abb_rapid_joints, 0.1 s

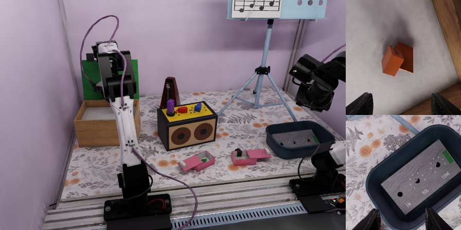R joints 42 44 58 -82 37 70, 166 -292 234, 61 -26 -75, -54 -83 -15, 33. L joints 10 121 114 -76 9 -47, 437 354 148, 15 -13 -98, 82 -54 20, 45. Camera -568 289 688, 84 -13 -52, -15 -99 1
T_ROB_R: MoveAbsJ [42.0,44.0,57.8,-82.0,36.6,70.1], vmax, fine, tool0;
T_ROB_R: g_MoveTo 33.4;
T_ROB_L: MoveAbsJ [10.0,120.8,114.3,-75.7,9.2,-47.4], vmax, fine, tool0;
T_ROB_L: g_MoveTo 44.6;

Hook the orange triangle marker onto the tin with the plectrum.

T_ROB_R: g_MoveTo 33.8;
T_ROB_L: MoveAbsJ [7.4,118.0,111.5,-72.1,0.7,-35.9], vmax, fine, tool0;
T_ROB_L: g_MoveTo 45.4;
